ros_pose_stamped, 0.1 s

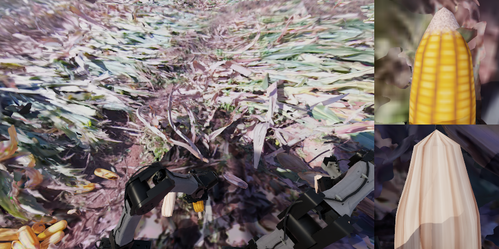R 178 -513 388, 11 -11 -99, -10 -99 10, 57. L 258 -39 127, 26 -3 -97, 20 -98 9, 52. Camera -113 -19 1023, 70 5 -71, 6 -100 -1
right_pose: {position: {x: 0.1781, y: -0.5132, z: 0.3882}, orientation: {x: 0.996, y: -0.049, z: 0.056, w: 0.052}}
right_gripper: {position: 0.0574}
left_pose: {position: {x: 0.2583, y: -0.0385, z: 0.1273}, orientation: {x: 0.985, y: 0.107, z: 0.128, w: 0.030}}
left_gripper: {position: 0.0517}

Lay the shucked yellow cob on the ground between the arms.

right_pose: {position: {x: 0.1564, y: -0.5448, z: 0.3830}, orientation: {x: 0.997, y: -0.029, z: 0.012, w: 0.065}}
right_gripper: {position: 0.0502}
left_pose: {position: {x: 0.2563, y: -0.0369, z: 0.1263}, orientation: {x: 0.986, y: 0.107, z: 0.125, w: 0.028}}
left_gripper: {position: 0.0447}
